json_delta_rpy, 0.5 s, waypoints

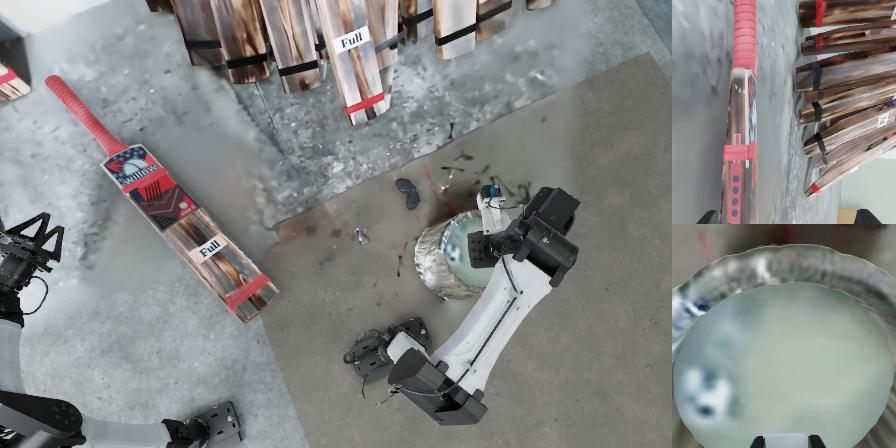R 134 -490 210, 6 -12 -99, -32 -94 9, 21. L 544 330 167, 72 -61 -32, 15 -31 94, 65. Camera 176 -181 947, 16 -7 -98, -39 -92 0

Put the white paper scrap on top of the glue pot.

{"right": {"position": {"x": 1.6, "y": -8.7, "z": -30.6}, "rotation": {"roll": 1.3, "pitch": 1.1, "yaw": 0.7}, "grip": 0.19}, "left": {"position": {"x": -0.2, "y": 0.1, "z": -0.7}, "rotation": {"roll": 0.3, "pitch": -0.2, "yaw": 0.3}, "grip": 0.69}}
